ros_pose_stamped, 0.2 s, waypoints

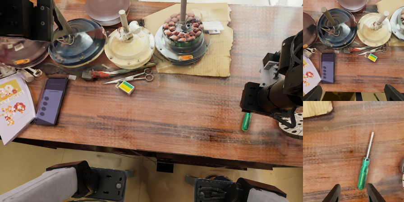R 244 -234 83, 22 -4 -97, -15 -99 1, 41. L 273 247 308, 47 1 -88, 2 -100 0, 92. Camera 59 4 546, 35 8 -93, 10 -99 -4
right_pose: {position: {x: 0.2442, y: -0.2341, z: 0.0830}, orientation: {x: 0.991, y: -0.073, z: 0.111, w: 0.014}}
right_gripper: {position: 0.0413}
left_pose: {position: {x: 0.2729, y: 0.2473, z: 0.3081}, orientation: {x: -0.970, y: -0.010, z: -0.242, w: 0.002}}
left_gripper: {position: 0.0920}

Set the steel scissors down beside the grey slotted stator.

right_pose: {position: {x: 0.2531, y: -0.1739, z: 0.0887}, orientation: {x: 0.990, y: 0.112, z: 0.088, w: -0.012}}
right_gripper: {position: 0.0347}
left_pose: {position: {x: 0.2729, y: 0.2473, z: 0.3082}, orientation: {x: -0.970, y: -0.010, z: -0.242, w: 0.002}}
